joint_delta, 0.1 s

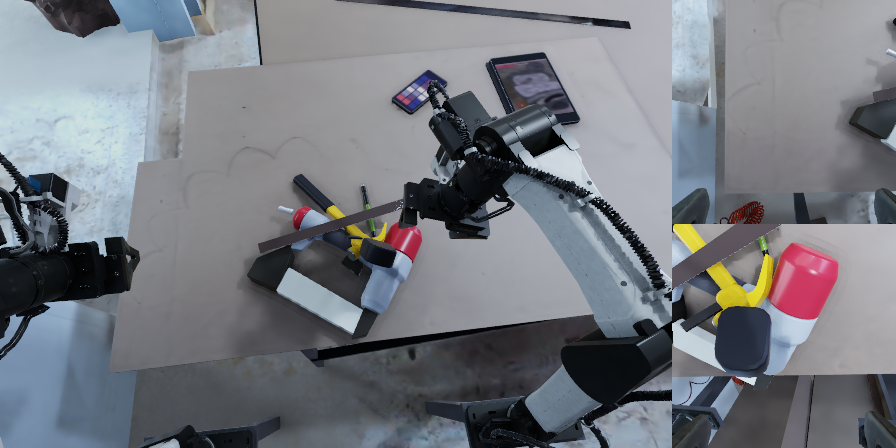R joints 20 106 112 -91 -13 32, 317 -142 224, 0 25 -97, -19 -95 -24, 89. L joints 13 77 99 -83 7 12, 277 346 316, 49 -1 -87, -1 -100 0, 94. Camera 80 26 791, 42 -2 -91, -10 -100 -2

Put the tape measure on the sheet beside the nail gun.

R523549532475452542499
